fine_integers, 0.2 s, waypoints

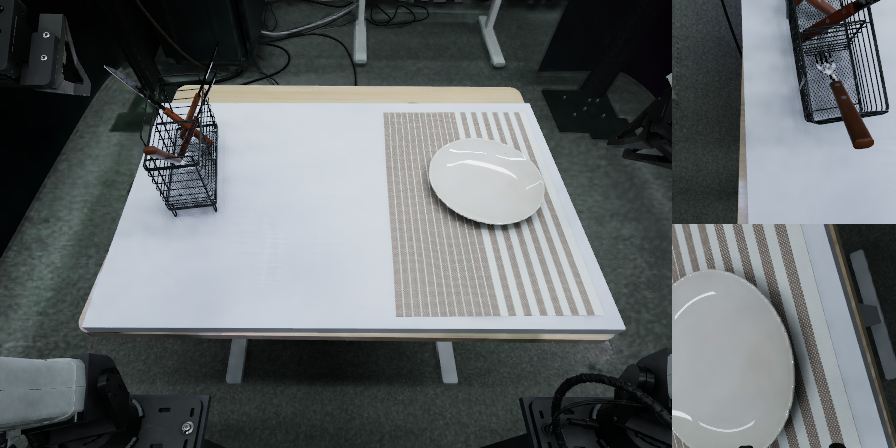R 353 -379 148, 49 29 -82, -26 -85 -46, 29. L 275 349 304, 47 -1 -88, -1 -100 0, 94. Camera -67 40 550, 57 0 -82, 0 -100 0
35280,-37902,14784,-26111,5272,-6185,2895,27524,34905,30413,30430,-207,7678,9400

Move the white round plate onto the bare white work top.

36366,-36976,12237,-24057,6458,-6432,2785,27523,34905,30414,30429,-207,7678,9400
